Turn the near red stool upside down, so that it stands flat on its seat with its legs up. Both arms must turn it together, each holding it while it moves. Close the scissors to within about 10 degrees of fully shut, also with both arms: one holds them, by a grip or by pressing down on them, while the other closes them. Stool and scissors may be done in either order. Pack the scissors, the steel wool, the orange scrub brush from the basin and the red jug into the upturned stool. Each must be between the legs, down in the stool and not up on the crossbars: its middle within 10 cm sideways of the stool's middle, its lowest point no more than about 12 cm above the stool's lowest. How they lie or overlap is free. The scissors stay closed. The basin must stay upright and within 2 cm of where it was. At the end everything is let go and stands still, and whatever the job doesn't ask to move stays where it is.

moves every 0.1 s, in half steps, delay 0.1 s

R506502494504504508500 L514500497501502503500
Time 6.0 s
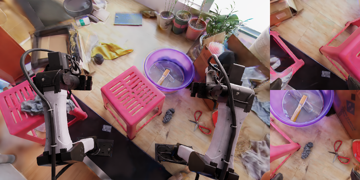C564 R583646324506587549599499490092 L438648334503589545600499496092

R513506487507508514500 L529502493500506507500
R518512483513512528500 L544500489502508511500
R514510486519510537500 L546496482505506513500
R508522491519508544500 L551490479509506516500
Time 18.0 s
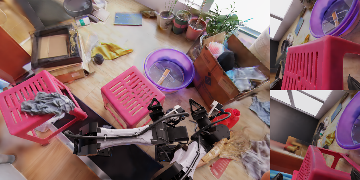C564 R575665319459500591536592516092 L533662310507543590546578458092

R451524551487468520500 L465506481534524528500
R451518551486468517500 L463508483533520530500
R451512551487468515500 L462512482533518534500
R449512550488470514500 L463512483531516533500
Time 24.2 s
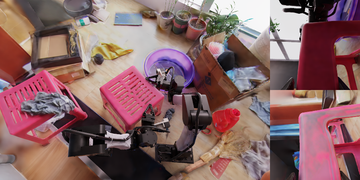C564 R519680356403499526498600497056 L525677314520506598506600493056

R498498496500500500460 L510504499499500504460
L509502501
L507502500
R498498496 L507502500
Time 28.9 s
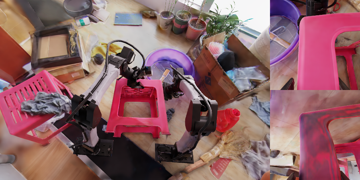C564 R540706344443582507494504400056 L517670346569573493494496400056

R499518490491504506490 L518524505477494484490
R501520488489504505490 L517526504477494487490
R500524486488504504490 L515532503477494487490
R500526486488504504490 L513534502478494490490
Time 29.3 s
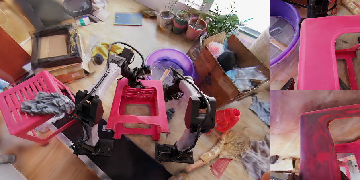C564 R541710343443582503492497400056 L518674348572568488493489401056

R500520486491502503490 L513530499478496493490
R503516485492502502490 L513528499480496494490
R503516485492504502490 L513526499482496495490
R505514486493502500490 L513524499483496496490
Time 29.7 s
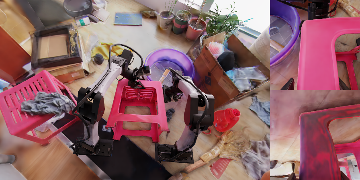C564 R541714342443582499491492401056 L518679349574565484493484402056

R505516486493502500490 L513528499483498496490
R505516486493502500490 L513528499482498498490
R505512489494502498490 L511524498484496499490
R504508491 L509518497487496501490
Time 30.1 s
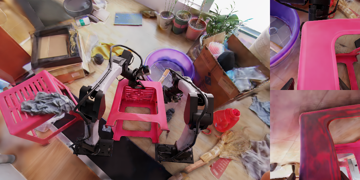C564 R542716341443582497489489401056 L519681350576563482492481402056

R504506491 L508516496489496502490
R503504492 L507516497489496502490
R503504492 L507516497489496502490
R503504492 L507516497489496502490
R503504492 L505514496489496502490
R503504492 L505514496489496502490
R502502494 L505514496489496502490
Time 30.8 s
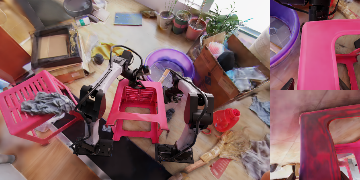C564 R542716341443582496489487401056 L519681350576562481492480402056

R501500496 L502512497491496503490
L502512497491496503490
L502512497491496503490
L502512497491496503490
L502512497491496503490
L501512496491496503490
L502512497491496503490
L502512497491496503490
L501512496491496503490
L502512497491496503490
R501500498501498498537 L501512496491496503537
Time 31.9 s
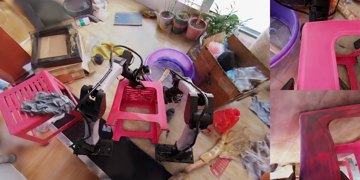C564 R542717340442582496488487402056 L520681350577561480492479403056

R501500498501498498537 L501512496491496503537
R500498500502498501529 L501510496493496503528
R499494504 L499502490
R498492503 L498502489504506501500
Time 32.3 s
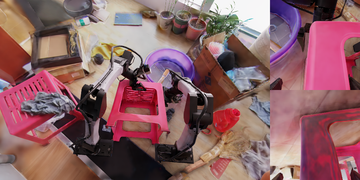C564 R542718340445583495490488401091 L520683351577561481497473404091

R498492503499504504500 L498502489504506501500
R498492503499504504500 L498502489504506501500
R512474503 L476482496506504499500
R527454503502502504500 L454464503504500498500
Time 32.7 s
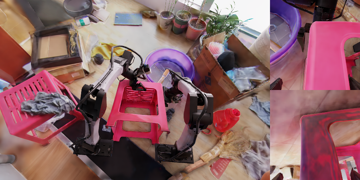C564 R542717339445583494491487401091 L520683351577561480497473404091

R538434501516498501500 L440442510498486492500
R545422504533496498500 L437418525501474484500
R541424489541492496500 L439406526497464479500
R535440466539490495500 L446392519498460474500
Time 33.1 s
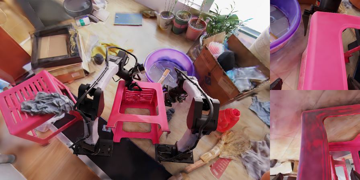C564 R546709338444583498491491401091 L513683350577560479501465406091

R529458457537488496500 L453392516495456472500
R527464460538488497500 L452404514488456471500
R522466464540488498500 L448424516483456472500
R516466465540488501500 L444440518480456472500
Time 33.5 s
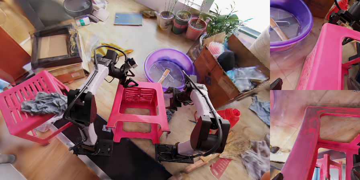C564 R551698330446583515496515401091 L505676355586552496520459411091

R512466467540488501500 L443450520480456472500
R510464471541488504500 L442454519479456471500
R511466473541488504500 L440456510476458472500
R510466475542488502500 L438458506476458472500
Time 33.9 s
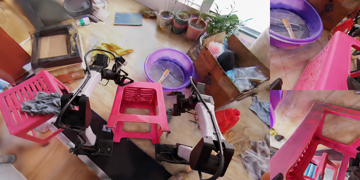C564 R553691323445578530500537407091 L496677359590543512536447423091

R504468476542488506500 L438458499476460472500
R498468477542488509500 L440458493474462470500
R492472480541488511500 L442456483471466468500
R489472481542486514500 L445454475471468468500
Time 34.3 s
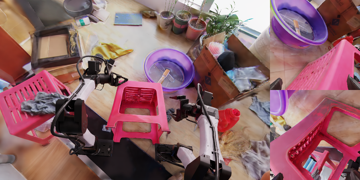C564 R554686318443570543503554416091 L488680360590536525543435438091

R486472481542486514495 L449452465471470468495
R485472483543486515495 L452450460472472467495
R484472484544488513495 L458450455472476467495
R484472484544488513500 L462454453470478465500
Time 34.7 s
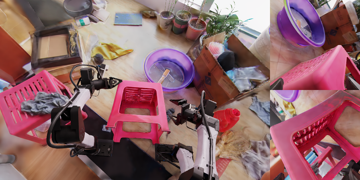C564 R553682314437555555504572431087 L479681354589528536541417462087

R483472482543488512500 L469458450470478465500
R483474482543490512500 L473460448470480465500
R485474483544490510500 L478464447467482466500
R486474481544490510500 L481468449467482466500
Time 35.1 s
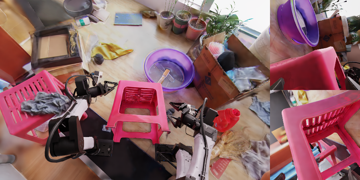C564 R550679310433540563504586450086 L475681346588521542531406484085

R485476480544490510500 L487470451470484465500
R483478482542492509500 L490472454470486465500
R487482487530492508500 L492472468476490474500
R488486489517494511500 L493472474480492477500
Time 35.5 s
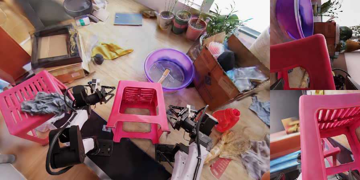C564 R548676307431523569505596473086 L474682337587515546516401503085

R492492494512496511500 L494470477488492482500
R492494494510496509500 L495472475490492483500
R492498494502496511500 L494470484495494487500
R492500497497496512500 L498470492498494489500
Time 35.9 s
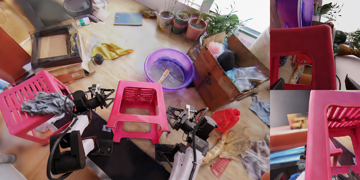C564 R547674306430515569506599484086 L474682333587512548506401516085

R493498503496498509500 L502472497499494490500
R493500503496498509500 L506474494499494490500
R491502503494498508500 L507476497498494492500
R493506503492500509500 L506476499498492492500
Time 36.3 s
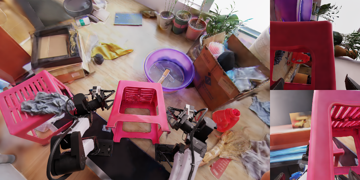C564 R546673306429512569504599487086 L476682331587510548499402521085

R497506505490500508500 L502474504505492496500
R501508506491502506500 L496472507507494500500
R503506507493502503500 L493470510511494502500
R503508507493502503500 L493468510513496502500
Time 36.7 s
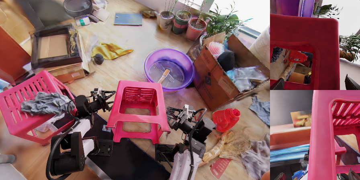C564 R545673306428511568502599486086 L477683330587510549496403526085

R503508507494502501500 L493466510518496502500
R504506505 L493466510515496503500
R504506505 L494472508511496502500
R503504502 L494478508509496501500
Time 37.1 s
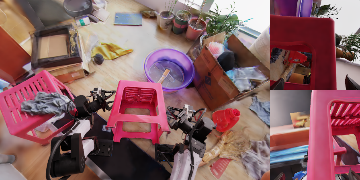C564 R545674307428512569501599484086 L477682330586509550496403524085

L496484509509498501500
L497488508
L498494506
L498498503
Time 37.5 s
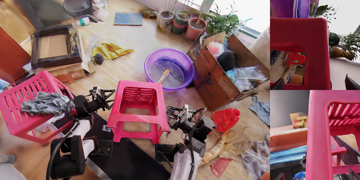C564 R545674307428513568501599483086 L477680331586507551497402520085

hold
hold
hold
R500496500
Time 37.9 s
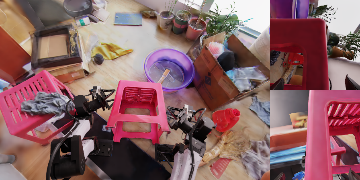C564 R545674307428513568501599483086 L477679331586507551497402519085

R500496500
R498496499
R498496499
R500496500
R490496508502498501500 L516498501500498500500
R479494513503496502500 L532496502502496501500
